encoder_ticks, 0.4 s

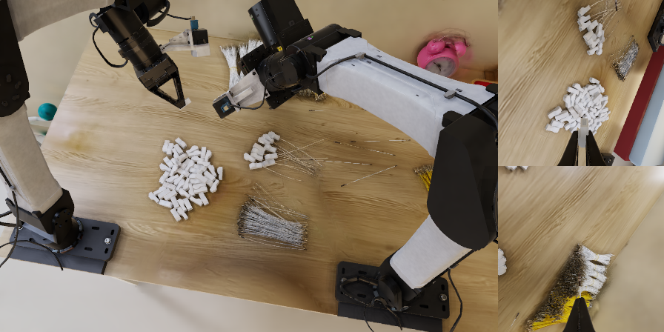R joints 43 100 75 -32 -3 -95, 323 -3 135, 38 41 -83, 55 62 56, 0. L joints -15 108 84 -79 37 40, 266 134 122, -34 -53 -78, -66 -45 59, 9. Camera -102 -63 704, 40 6 -91, 16 -99 0
2533,3180,2901,1686,2019,968,0,1875,3281,3004,1149,2466,2504,9

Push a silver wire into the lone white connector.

2587,3161,2886,1759,2005,959,0,1857,3232,2965,1124,2556,2322,0
